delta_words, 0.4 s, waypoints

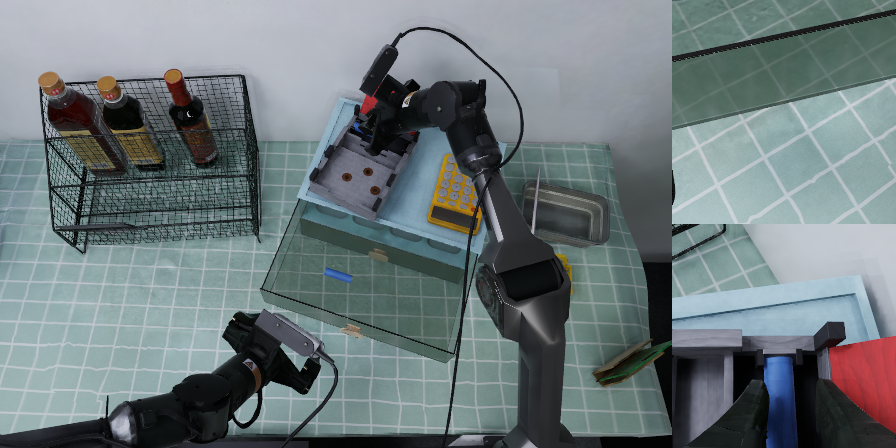R 68 717 535, -45 79 42, 51 -16 85, 20. L -65 797 177, 36 77 54, 84 0 -55, 99. Camera 937, 1 90 43, 100 -1 0

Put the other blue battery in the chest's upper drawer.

R left 3 down 19 away 1 tipleft 1 close 1 L tipaway 0 open 1
